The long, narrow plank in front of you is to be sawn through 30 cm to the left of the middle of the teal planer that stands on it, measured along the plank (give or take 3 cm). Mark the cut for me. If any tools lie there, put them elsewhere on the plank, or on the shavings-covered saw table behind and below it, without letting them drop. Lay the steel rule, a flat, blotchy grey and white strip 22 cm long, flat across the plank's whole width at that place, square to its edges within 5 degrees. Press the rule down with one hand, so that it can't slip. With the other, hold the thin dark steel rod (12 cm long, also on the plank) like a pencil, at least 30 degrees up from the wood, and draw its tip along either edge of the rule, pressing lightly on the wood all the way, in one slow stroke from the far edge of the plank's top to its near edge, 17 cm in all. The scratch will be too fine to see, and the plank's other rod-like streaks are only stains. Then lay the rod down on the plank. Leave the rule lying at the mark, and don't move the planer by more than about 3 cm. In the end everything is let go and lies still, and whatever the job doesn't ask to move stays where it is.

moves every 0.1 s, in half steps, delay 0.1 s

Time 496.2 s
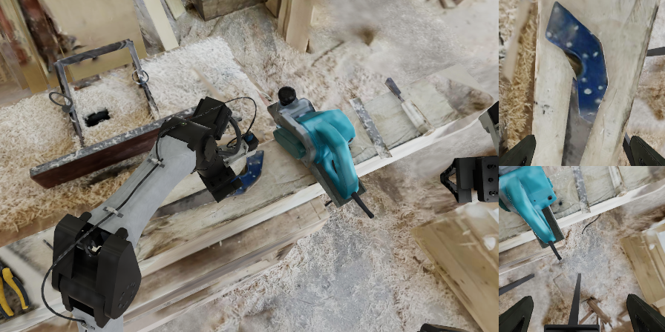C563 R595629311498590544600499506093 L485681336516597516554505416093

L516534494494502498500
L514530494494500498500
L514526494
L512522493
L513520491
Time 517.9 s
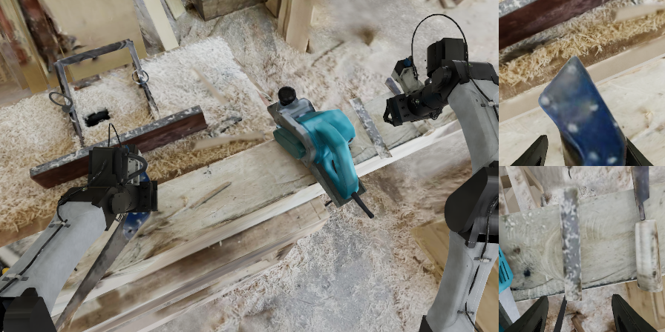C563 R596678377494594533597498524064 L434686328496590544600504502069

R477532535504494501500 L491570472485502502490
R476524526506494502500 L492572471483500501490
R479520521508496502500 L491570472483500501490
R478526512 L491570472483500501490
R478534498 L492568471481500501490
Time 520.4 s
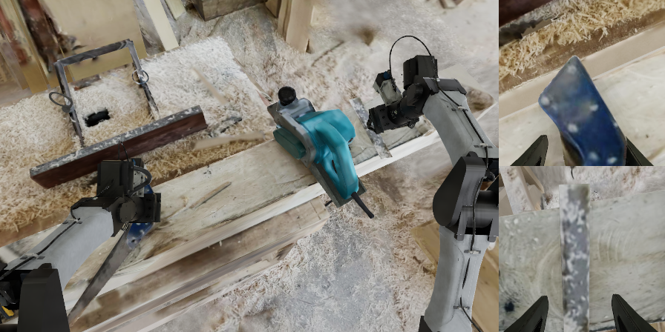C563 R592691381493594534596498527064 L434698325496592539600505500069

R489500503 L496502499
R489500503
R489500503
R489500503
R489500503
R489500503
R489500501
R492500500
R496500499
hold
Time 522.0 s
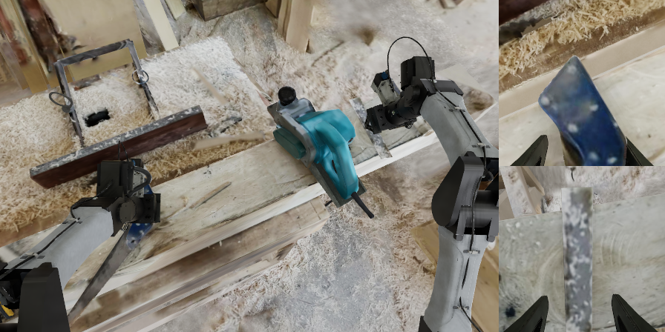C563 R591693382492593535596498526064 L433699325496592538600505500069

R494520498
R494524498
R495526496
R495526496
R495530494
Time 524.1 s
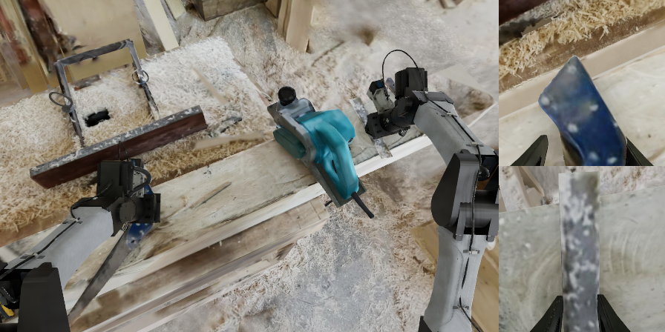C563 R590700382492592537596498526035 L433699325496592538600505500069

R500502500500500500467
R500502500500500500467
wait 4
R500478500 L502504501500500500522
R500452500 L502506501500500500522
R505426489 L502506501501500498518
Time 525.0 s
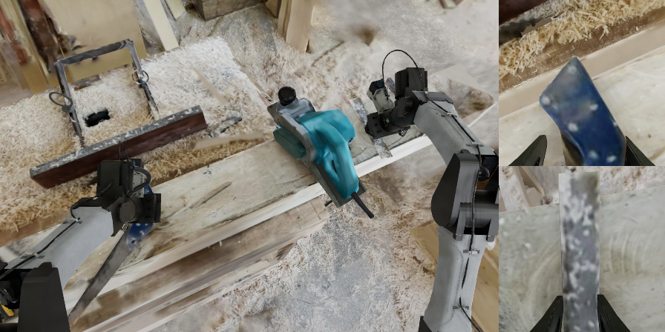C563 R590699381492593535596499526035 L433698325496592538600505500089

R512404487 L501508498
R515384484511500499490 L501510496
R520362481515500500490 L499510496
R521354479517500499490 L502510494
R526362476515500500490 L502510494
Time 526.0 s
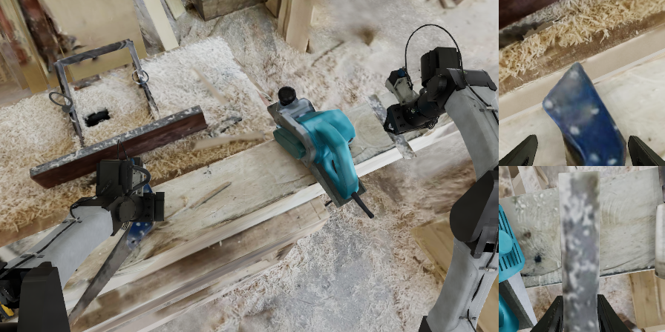C563 R593673367492595529597501525035 L433698326495592539600505501089

R501360469521496500490 L502508492
R481376465519496499490 L502506492
R461390462517494499490 L502506492
R450404458515494498490 L502508492
R434428456511496499490 L502506492
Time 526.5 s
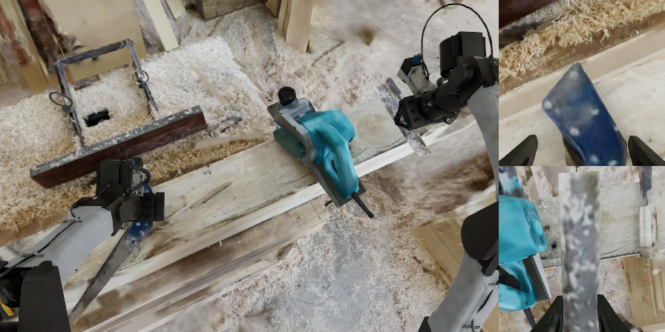C563 R588656361491593534596499528035 L433698326495592539600505501089

R430452453507498498490 L502508492
R434468454 L502508492
R435472458505502497490 L502492492
R434468462509502498490 L502478492
R435464465509504498490 L502464494
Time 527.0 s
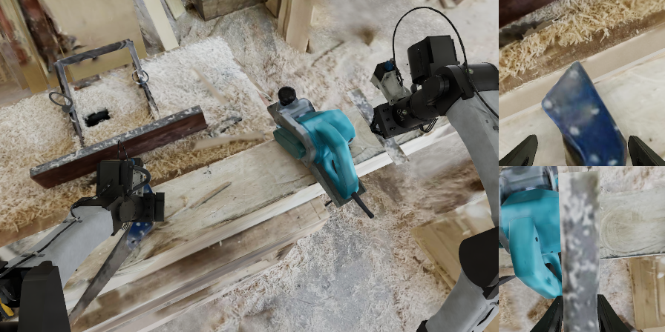C563 R571654352488594533594500533035 L433699324495593536600505500089

R436464463509504498490 L503448505
R436466463509504498490 L502436509508500500500
R438470463509504498490 L501432511510500501500
R437468465511504499490 L487430496510494501500
R437468467511504499490 L472432481512490501500
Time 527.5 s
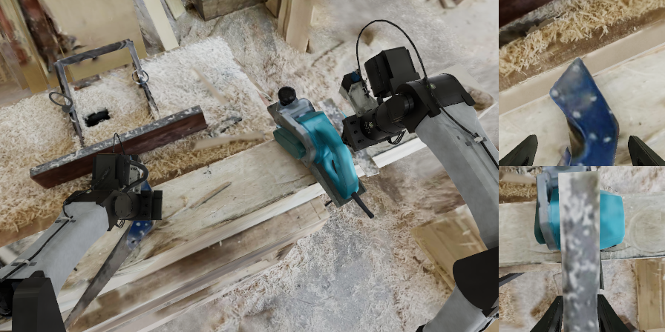C563 R553654345488594532593500536035 L433692324495593535600505501089

R439468468511504499490 L460432474512486503500
R439470468511504499490 L456450466512478503460
R439470468509504498490 L456474458511472505460
R440470470509504498490 L454492449509468505460
R439476474510504501490 L454500449507464504476
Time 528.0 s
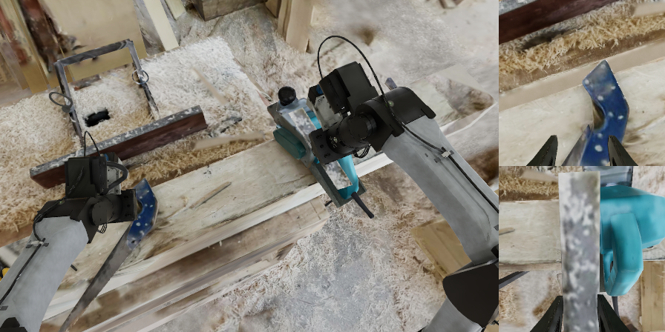C563 R535654336487594532592499539035 L424683318488590543599506515033

R437482480510506501490 L455498454509462505488
R436488485508506500490 L458498457508460507500
R433502495508504500490 L458500457508460507500
R430516503509504498490 L457500456508458507500
R434522506507504498490 L457500456511458505500
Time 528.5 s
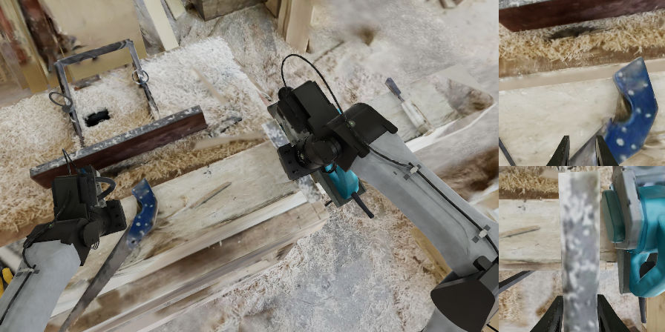C563 R522656331486594533591499541035 L417682313478587544594507534027

R435526508509504498490 L457500456511458505500
R435528515510504501490 L457500454511458505500
R439530516508504500490 L459502455508460507500
R441538516506506500490 L457502454510460507500
R439540518508506500490 L455504454510458507500
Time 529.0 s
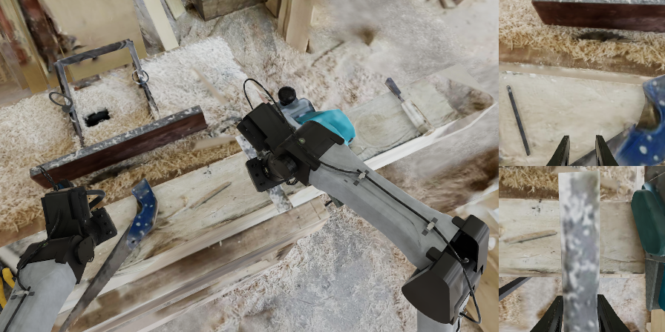C563 R507667330487594532591498542035 L409681307465583544584506555027

R441538518508504500490 L456504452510458507500
R441538518508504500490 L451504448510458507500
R442540521508504500490 L448506443511458505500
R444542521508506500490 L446506443509460505500
R446548520508506500490 L450524444507468504500
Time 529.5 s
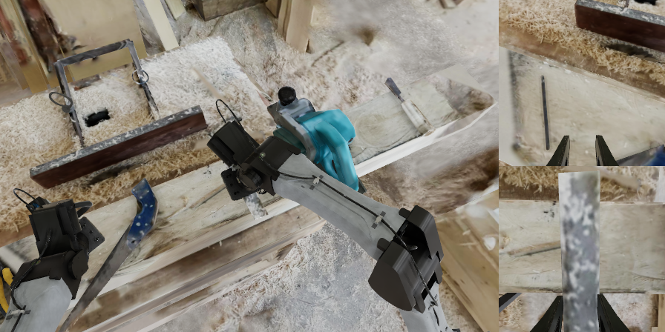C563 R495679330487594532591498542035 L400682300453579540568504573027

R450550521508506500490 L453542447505478506500
R457548519508504500490 L462554445499486504500
R470528518508504500490 L477544456496492501500
R482522518508504500490 L496528472
R488516521510504503490 L505518483
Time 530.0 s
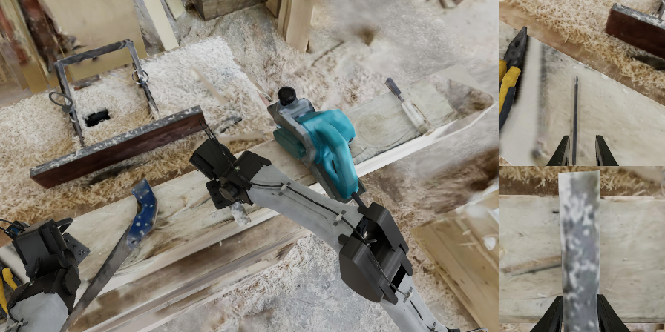C563 R487692331488594532591498542035 L391687293446576537559502581027

R492518521510504501490 L506516485
R501530511505504497490 L506516485
R509540505502502492490 L506516485
R510534503502502492490 L506516485
R509528505502502492490 L506516485
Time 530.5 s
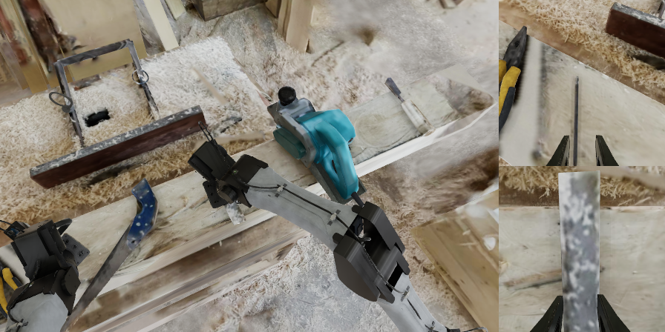C563 R485695332485593535591499541035 L391687294447576537559502581027

R507524504504502495490 L506516485
R507526506504502495490 L506516485
R509530505502502494490 L506516485
R509528505502502494490 L505510489
R509522505502502494490 L504504495
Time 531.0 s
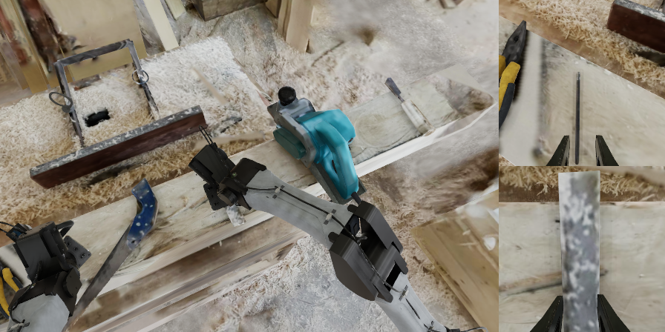C563 R485697332485592535591500541035 L392689292447577536559503581027

R510518503502502494490
R509514505504502495490
R509512505504502495490
R509510505504502495490
R508508507504502495490
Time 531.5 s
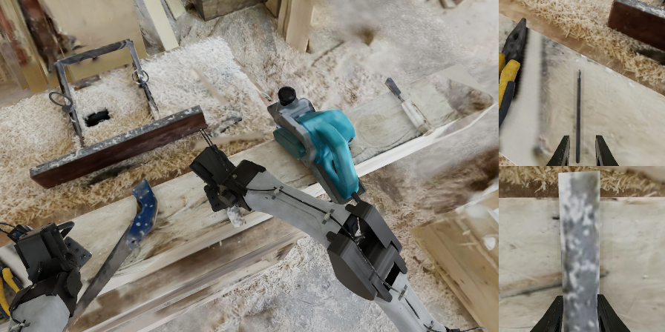C563 R485699332485593535591499541035 L392689292447577536559503581027

R509508505504502495490
R508508507504502495490
R508508507504502495490
R507506506504502495490
R507506506504502495490
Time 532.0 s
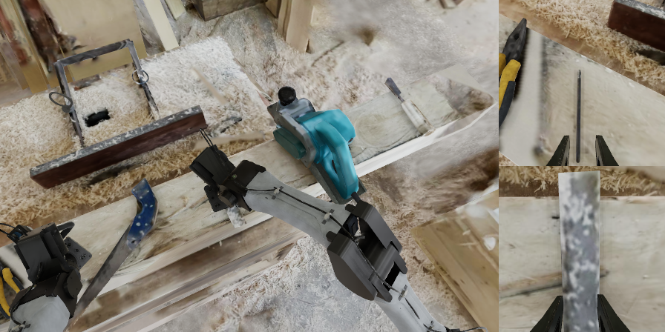C563 R485699332485593535591499541035 L392689292447577536559503581027

R507506506504502495490
R507506506504502495490
R507506506504502495490
R507506506
R505504504
R503500503
hold
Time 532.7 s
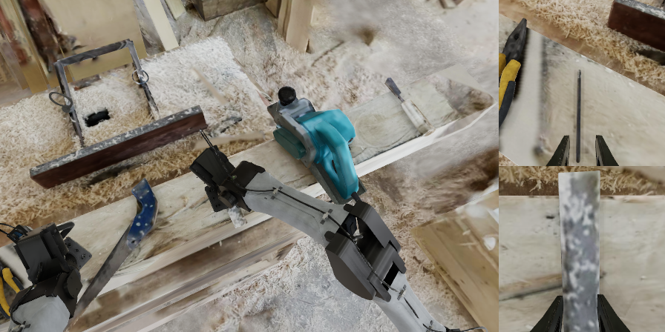C563 R486700333487593536591497540035 L392689292447577536559503581027

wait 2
L497506497
L497510497
L497512497
L494514498
L494518498
L497520497
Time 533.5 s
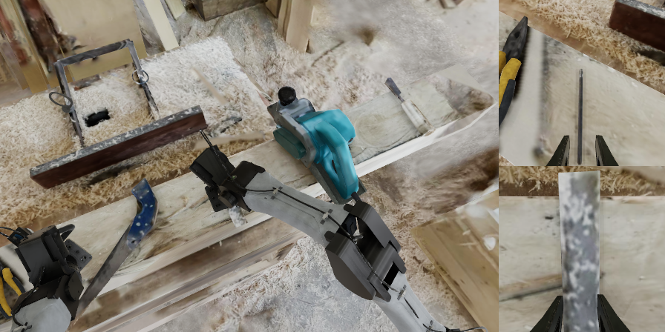C563 R486700333488592536591497540035 L391690291446576537558502581027

L499522496
L499524498
L498522499
L501524498
L501524498
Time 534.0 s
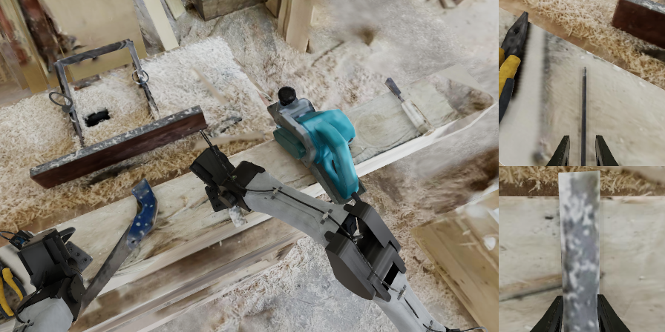C563 R486700333488592536591497540035 L391693290446576536558503581027

L502522499
L504524499497504497500
L504524499499504498500
L504522499497504497500
L507524498497504495500
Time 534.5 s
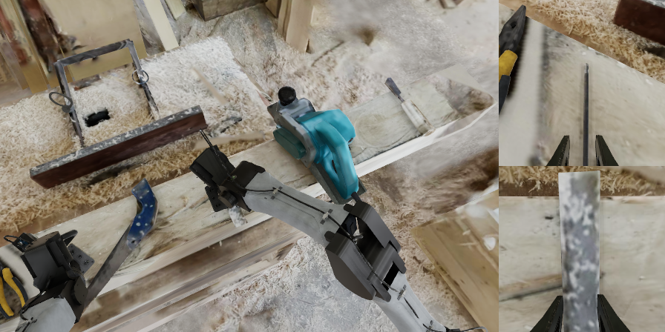C563 R486700333488592536591497540035 L391697290445576536558503581027

L506524502
L506524500
L506524500
L504524499
L504524499
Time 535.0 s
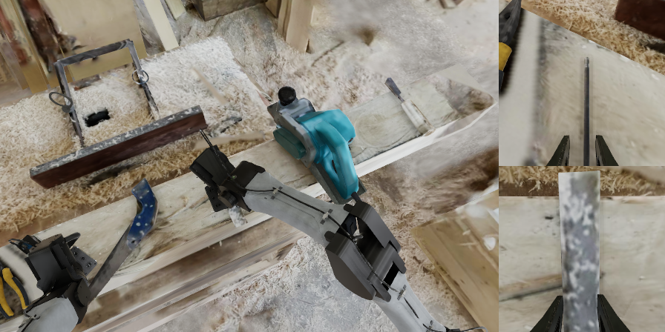C563 R486700333488592536591497540035 L390698290445575537558502581027

L508530494495504494500
L511536491493504494500
L500500500500500500500
L500500500500500500500
hold
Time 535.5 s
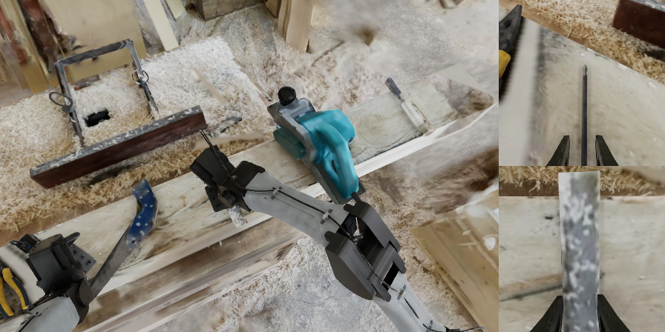C563 R486700333488592536591497540035 L390698291444573539558502581027

hold
L501502502500500500473
L501502502500500500473
L499502502500500500493
hold
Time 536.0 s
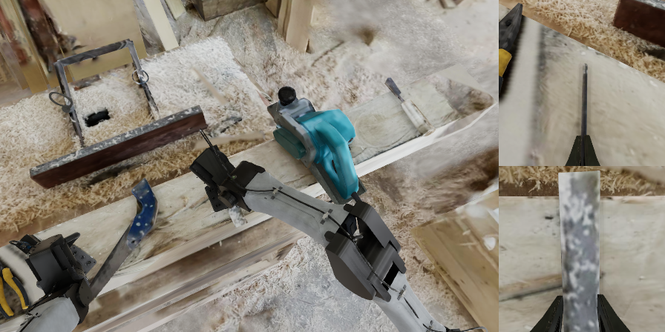C563 R486700333488592536591497540035 L390698291444573539558502581005

hold
hold
hold
hold
hold
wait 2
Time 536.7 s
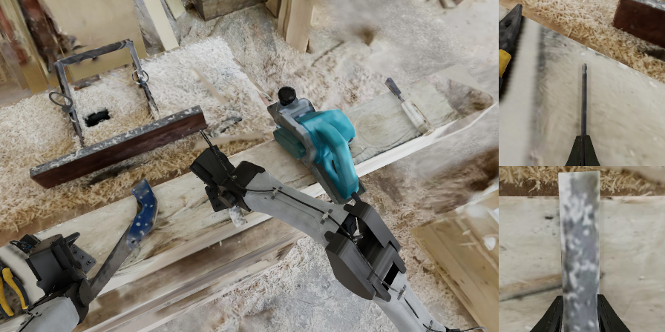C563 R486700333488592536591497540035 L390698291443573539558502581005

R500500500500500500524 L500478500
R500500500500500500524 L500454500
R500500500500500500520 L503424505
L500400521508500502496
L498380535515500506496
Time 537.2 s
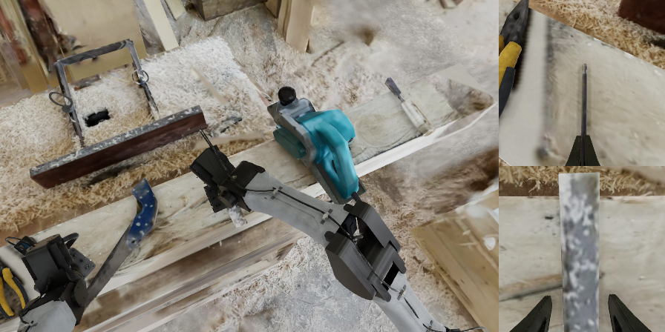C563 R486700333488592536591497540057 L391694287446578533558506581005

L496400536517500507496
L506406535515500498496
L520410533508500486496
L528392541512502479496
L518410545518502487496
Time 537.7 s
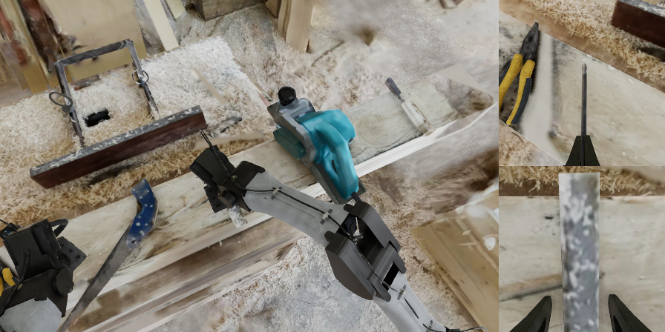C563 R486700333488592536591497540057 L394678290450581531559504581005

L535428550516502480496
L559446548509504469496
L561446555509502467496
L566452561513502464496
L574462559510500459496
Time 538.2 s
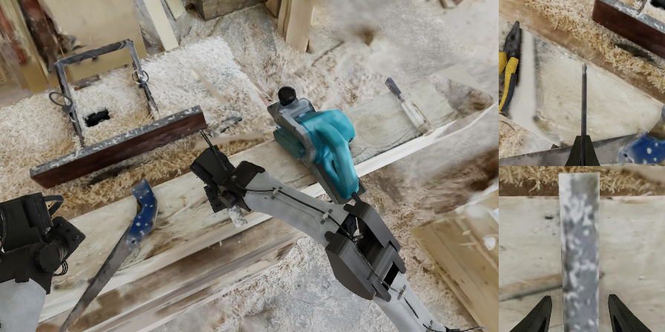C563 R486700333488592536591497540057 L402670297464587533560495580005

L565470550508500465496
R500482500 L568472553507500460496
R500462500 L576474553507502454496
R497460503 L561476547509502463496
R489442509505500506500 L570478547508502459496
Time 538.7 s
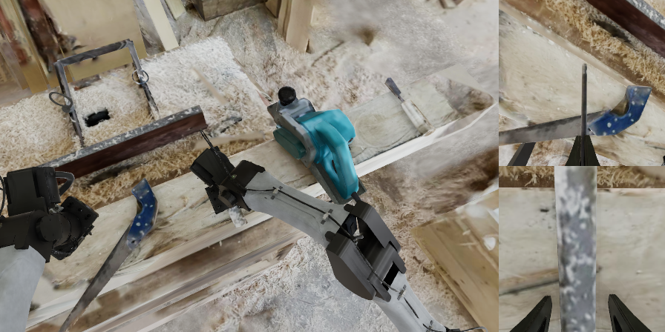C563 R488699332490594534591495540057 L413669305486594532558482580005

R486428511506500508500 L580476548503502453496
R486428511506500508500 L591476558503504447496
R486432511506500508500 L599476560502504442496
R486442511506500508500 L575476543504504457496
R486446511508500509500 L577474543504504457496
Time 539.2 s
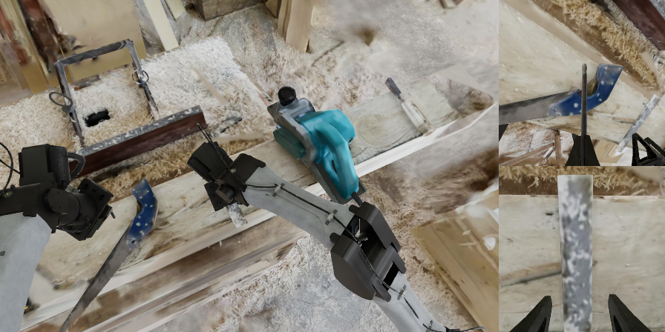C563 R488693332491594533591495540057 L426669313511595529552470580005

R487448509506500508500 L582472547503504455496
R490450507506500508500 L571472542503502461496
R485456516497494516460 L576474539500502458496
R486468521489490522460 L583472543501504454496
R484470518486488525464 L577472543502504459496
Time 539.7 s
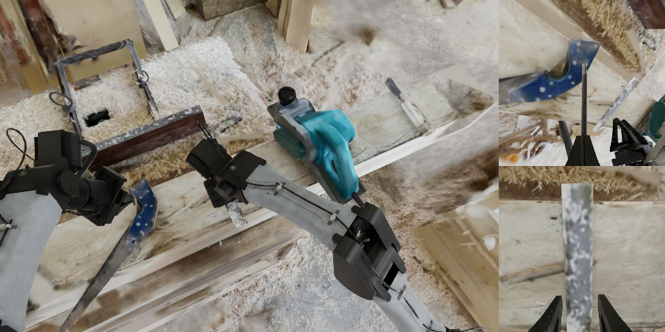C563 R486690332488594532591498542018 L437669320532591527546460580005

R491482518483486524483 L583474545502504459496
R489488516480484525500 L587468550502502459496
R483490510478482527500 L595468555502504457496
R484498506476480526500 L596474551500502463496
R485508502474480526500 L594478550501502469496
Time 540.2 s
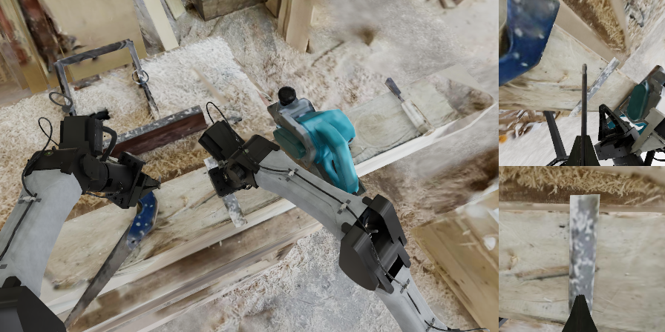C563 R487689335474594521588513546000 L451669329550583525538453579005

R488512499477480522500 L589478547499502475496
R488510499480484519500 L572478538500500479496
R486504498482486520500 L552492528501498484496
R485502500484486518500 L538502519500498487496
R489504501487488517500 L532510511499500489496
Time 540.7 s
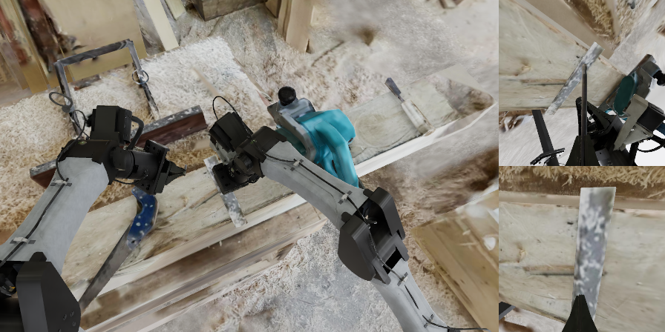C563 R486691335465593508583527550000 L462670337556578527534449579005

R491504502487490515500 L528518504496502491496
R493502502490490514500 L525518499494502492496
R493502504490492514500 L524518495494502492496
R494500505492492512500 L524518497496502493496
R494500505492492512500 L524516495496504493496
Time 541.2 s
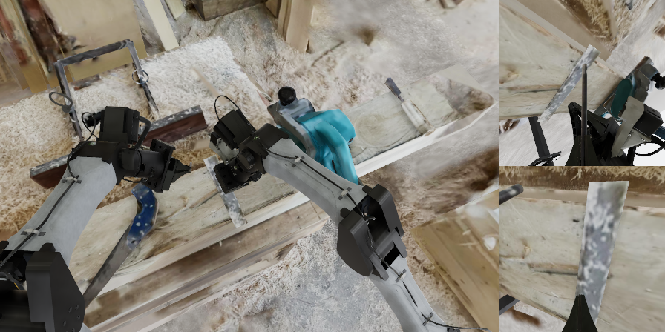C563 R486693335461592501579533551000 L464673339557577528533448578005

R494500505492492512500 L523518494493504494496
R494500505493494510500 L523514494493504494496
R494500505493494508500 L520508495495502494496
R494498505496496507500 L516502494498502493496
R494496507498496508500 L514502494498502493496
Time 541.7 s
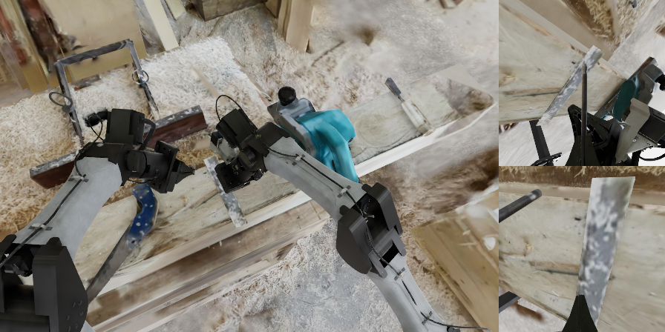C563 R486693335459591498578536552000 L465676339557577527533448579005

R496496507498496508500 L515500492495502494496
R496496507498498508500 L514498494497502495496
R496496507498498508500 L514496494497502495496
R496496507498498508500 L514496494497502495496
R496496507498498508500 L514496494497504495496
R496496507498498508500 L514496494497504495496
R498498508498498506500 L514496494497504495496
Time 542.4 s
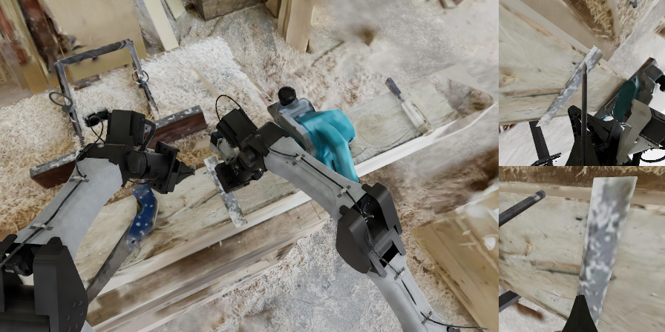C563 R485693335458591497577537551000 L465676339557578526533449579005

R496498505 L514496494497502495496
R495500503 L514496494497502495496
R496498501 L514496496497502495496
R495498503 L511496497497502495496
R495500503 L511496497497502495496
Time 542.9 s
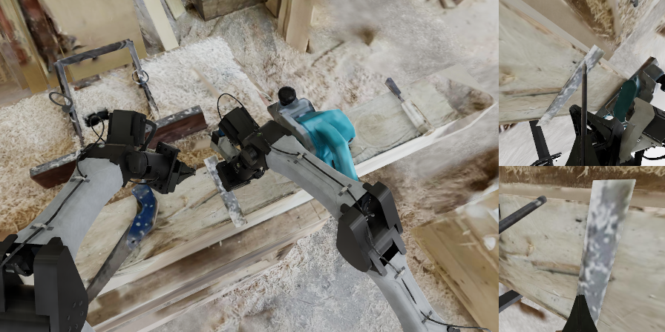C563 R486693335457590497577539551000 L466676339557578526533449579005

R496498501 L511496497497502495496
R498500501 L511496497499502496496
L511496497499502496496
L509496496
L509496498
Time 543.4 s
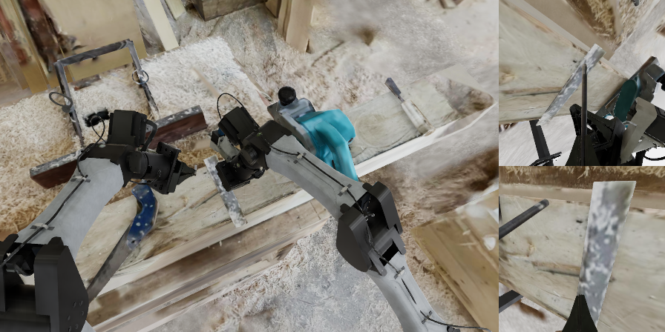C563 R485693335457590497576539552000 L466677338558578526533449579005

L509496498
L507496498
L507496498
L509496498
L507496498
L507496498
R502508499 L507496498
R507520498 L507496498
R514532494 L507496498
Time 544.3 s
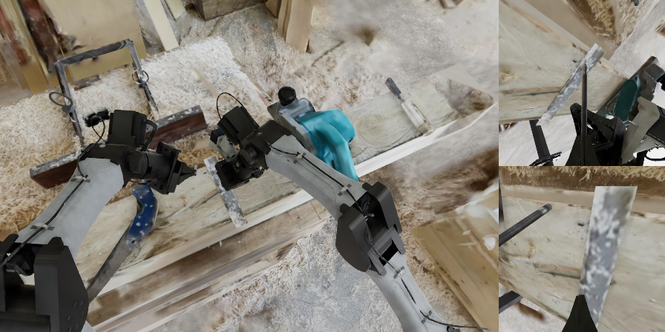C563 R484693337454589499575539553000 L466676338558577526533449579005

R525542486495500496500 L507496498
R525536486495500496500 L506496500
R524526488 L504498499
R522524488
R527534485498500493500
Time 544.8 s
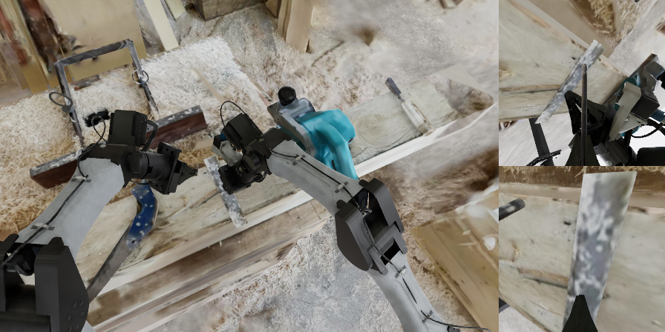C563 R486699336452588497574542553000 L467676338559577525533449579005

R530542482498502491500
R533552480497502489500
R535560479496502486500
R536566477494502484500
R538570476495502482500
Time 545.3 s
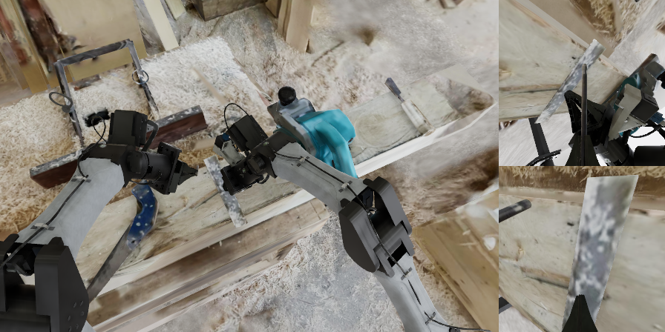C563 R485700336448585498571545554000 L467676338559577525533449579005

R540576476493502481500
R543584475492502479500
R543588473492502477500
R543588473492504477500
R545588474493504475500
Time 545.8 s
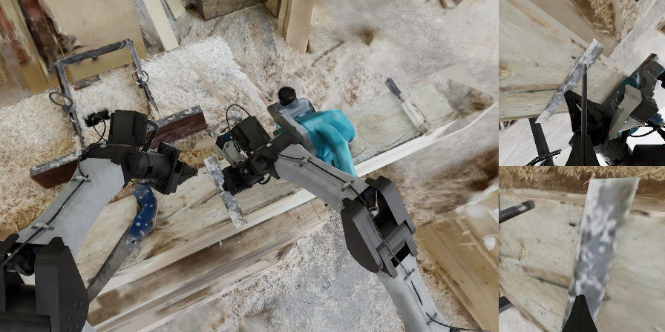C563 R485700336445584499570546555000 L467676338559577525533449579005

R543588473491504474500
R543588473491504472500
R543588473491504472500
R543588473491504472500
R543588473491504472500
R545588474491504472500
R543588473491504472500
R545590474491504472500
R543590473491504472500
R545590474491504472500
R545590474491504472500
R545590474491504472500
R545590474491504472500 L504506501
R545590474491504472500 L506516500
R545590474491504472500 L507528498
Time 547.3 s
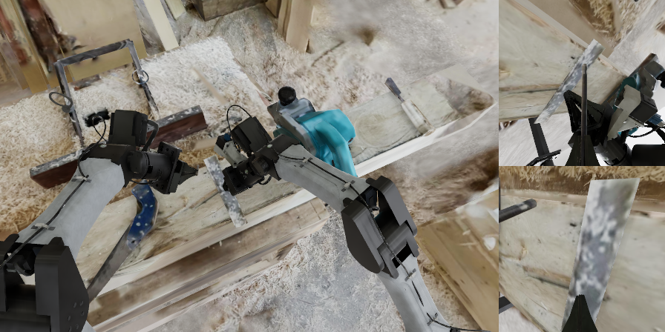C563 R485700336445583499569547555000 L468676339559576526533447578005

R545590474491504472500 L507540492
R545590474491504472500 L505546489494500500496
R545590474491504472500 L505548489494500500496
R545590474491504472500 L504548487494500500496
R545590474491504472500 L503548484494500500496
